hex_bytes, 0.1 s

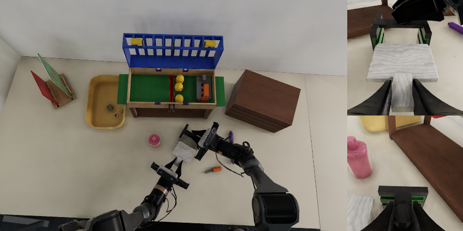R 109 921 183, -75 51 43, 50 1 86, 18. L 51 953 77, 47 41 78, 86 -1 -52, 20. Camera 1002, 3 96 28, 100 -3 0

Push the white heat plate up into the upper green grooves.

800800800800800800FFF8087FA817800800800FFF
